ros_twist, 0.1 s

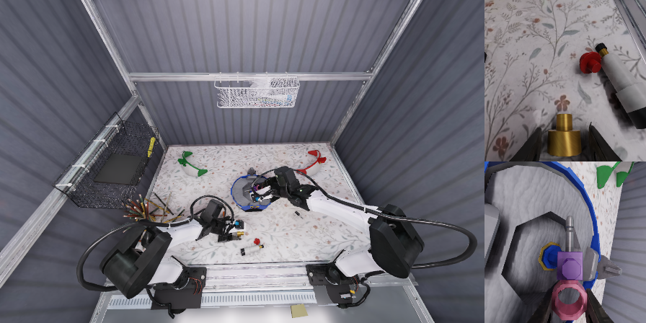R 335 -36 122, 51 56 -65, 67 22 71, 31. L 161 73 14, -5 -76 -65, -100 7 -1, 43. Camera -59 56 792, 64 -1 -77, -2 -100 -1

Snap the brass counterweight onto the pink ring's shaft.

right_twist: {linear: {x: 0.000, y: 0.000, z: 0.000}, angular: {x: 0.00, y: 0.00, z: 0.00}}
right_gripper: {position: 0.017}
left_twist: {linear: {x: 0.000, y: 0.000, z: 0.000}, angular: {x: 0.00, y: 0.00, z: 0.00}}
left_gripper: {position: 0.040}
